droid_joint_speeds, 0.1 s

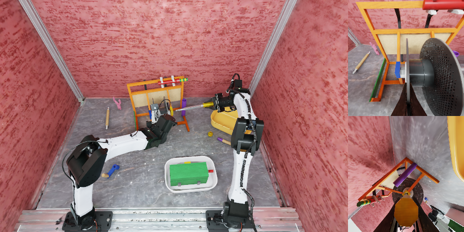R joints -9 140 129 -59 -54 62, 551 -256 148, 34 75 -56, -72 -18 -67, 25. L joints -48 113 80 -5 -51 -32, 438 26 167, 90 17 -40, 19 -98 1, 3. Camera -131 -60 883, 63 -1 -77, -1 -100 0

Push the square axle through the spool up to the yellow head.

[-0.01, 0.03, 0.05, -0.06, -0.02, -0.04, 0.89, -0.05, 0.01, -0.28, 0.62, -0.16, 0.26, 1.00]
